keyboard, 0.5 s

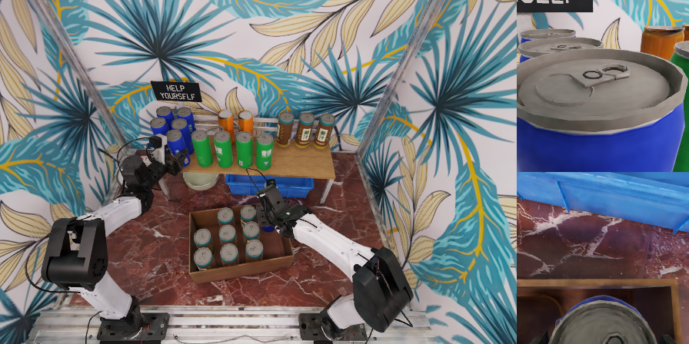R 60 757 431, -9 79 61, 99 -2 17, 66. L -273 627 607, 46 0 89, 89 0 -46, 56. Camera 896, 1 78 63, 100 -2 0

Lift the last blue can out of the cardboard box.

R> f3 x1 L> r1 z13
